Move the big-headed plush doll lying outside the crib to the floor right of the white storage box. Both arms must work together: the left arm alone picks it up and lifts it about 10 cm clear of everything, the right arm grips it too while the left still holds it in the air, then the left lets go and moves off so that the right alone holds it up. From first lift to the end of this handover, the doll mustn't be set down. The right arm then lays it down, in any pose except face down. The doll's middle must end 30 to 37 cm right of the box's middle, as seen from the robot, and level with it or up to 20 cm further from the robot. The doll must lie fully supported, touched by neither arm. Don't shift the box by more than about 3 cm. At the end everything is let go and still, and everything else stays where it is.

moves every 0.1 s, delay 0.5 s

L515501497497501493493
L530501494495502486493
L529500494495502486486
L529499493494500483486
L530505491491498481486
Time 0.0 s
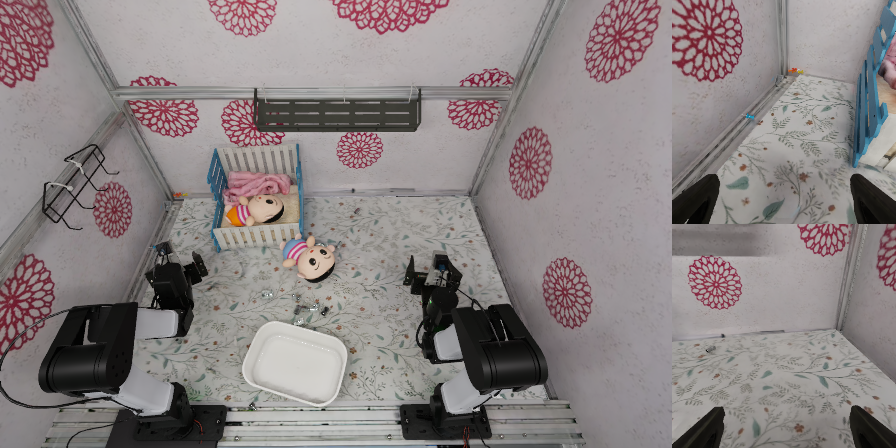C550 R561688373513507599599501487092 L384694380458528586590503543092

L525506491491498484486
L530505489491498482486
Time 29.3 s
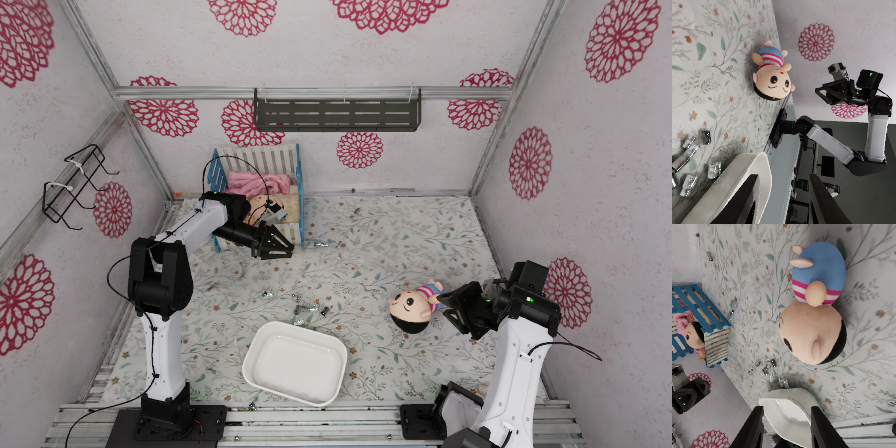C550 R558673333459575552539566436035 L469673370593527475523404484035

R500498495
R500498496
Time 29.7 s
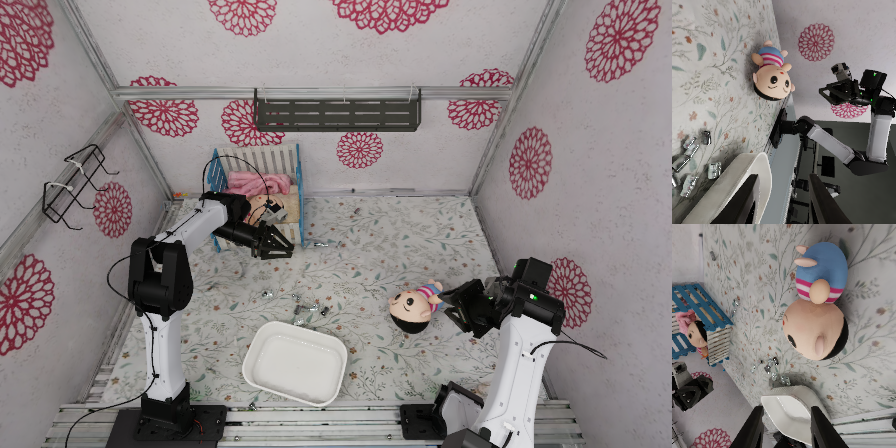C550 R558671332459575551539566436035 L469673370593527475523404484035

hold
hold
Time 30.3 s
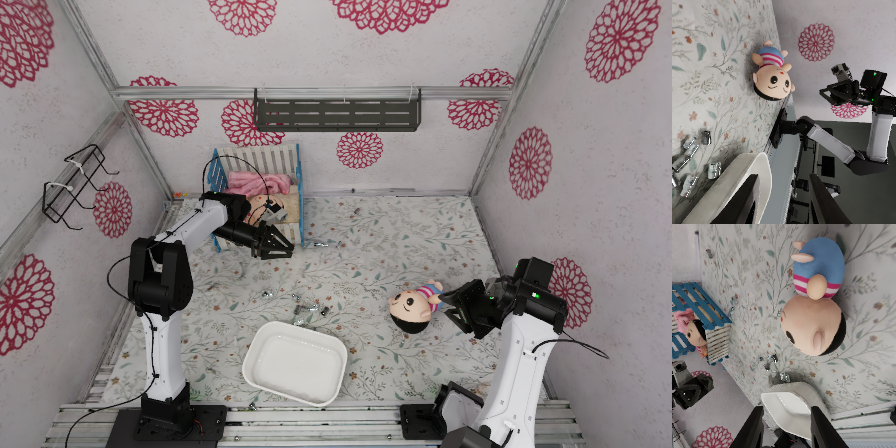C550 R558670331458576550539565434035 L469673370593527475523404484035

hold
hold
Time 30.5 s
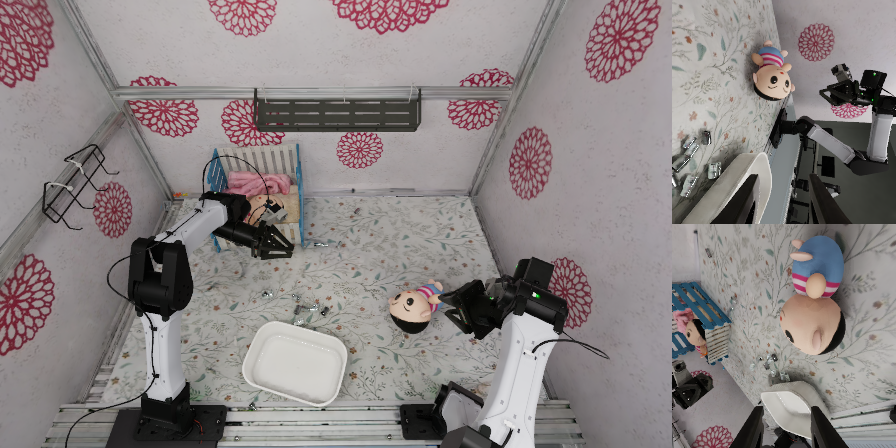C550 R558670331458576549539564434035 L469673370593527475523404484035

hold
hold
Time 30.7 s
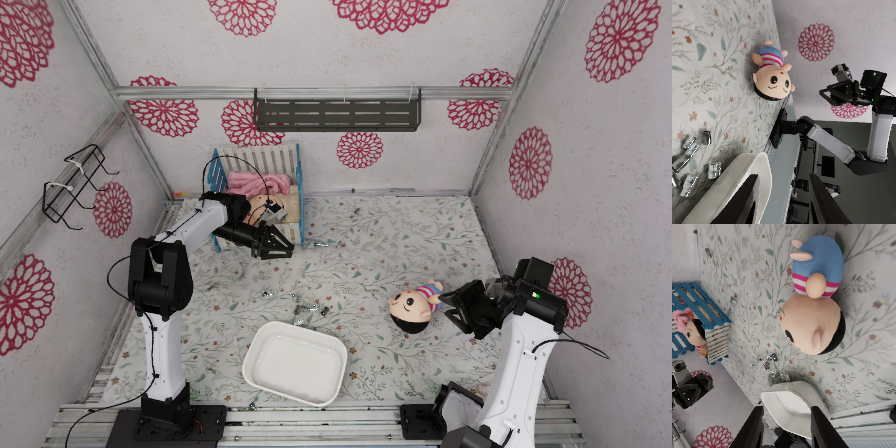C550 R558670331458576549539564434035 L469673370593527475523404484035

hold
hold
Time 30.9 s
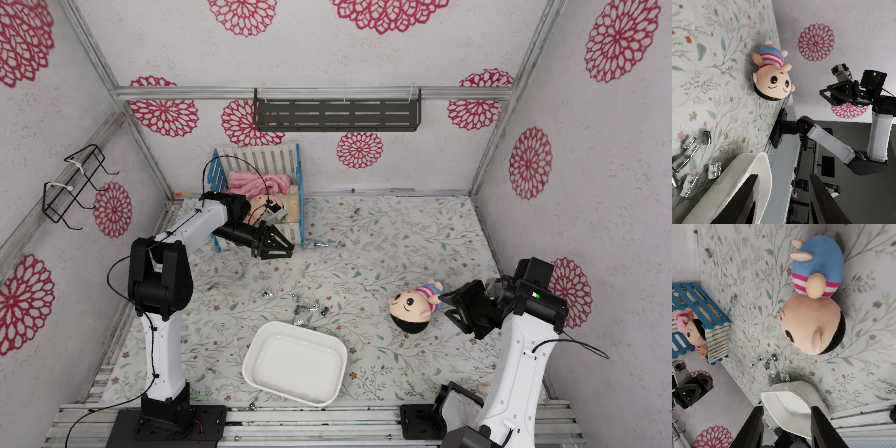C550 R558670331458576550539564434035 L469673370593527475523404484035

hold
hold
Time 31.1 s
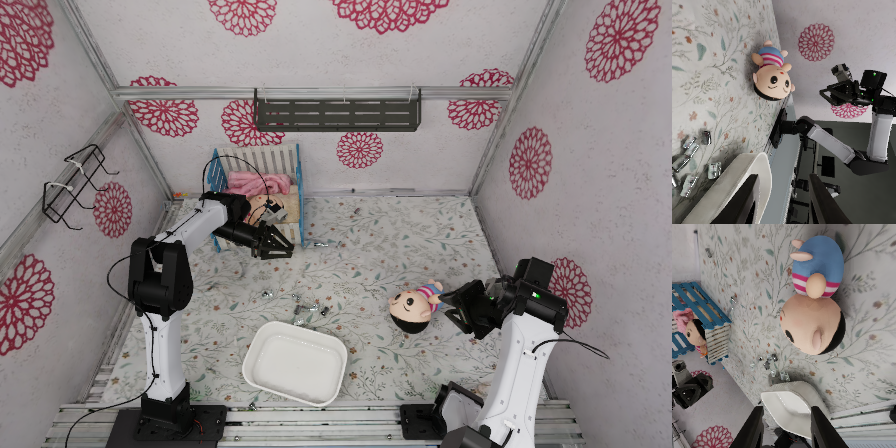C550 R558670331458576550539564434035 L469673370593527475523404484035

hold
hold
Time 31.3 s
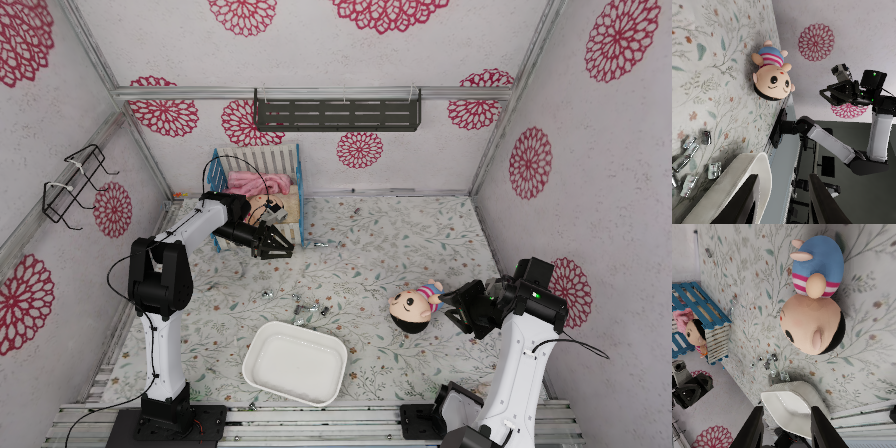C550 R558670331458576549539564434035 L469673370593527475523404484035

done
